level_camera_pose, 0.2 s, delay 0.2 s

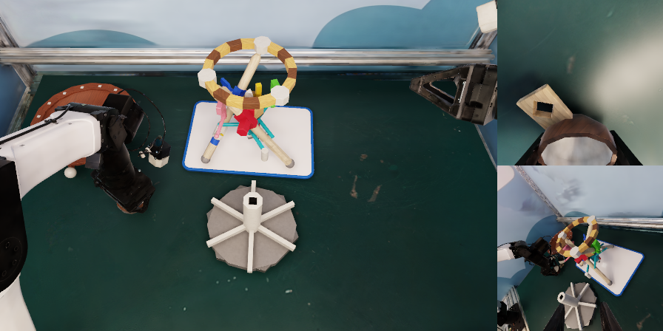R 248 357 368, -74 36 57, 67 49 56, 31. L -236 676 354, -1 100 0, 78 0 -62, 61. Camera 703, 1 84 54, 100 -1 0
R562589342426536557567549556031 L441669338499600500578500438061

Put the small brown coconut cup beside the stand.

R562589342426536557567549556032 L442660340498600506577505437020
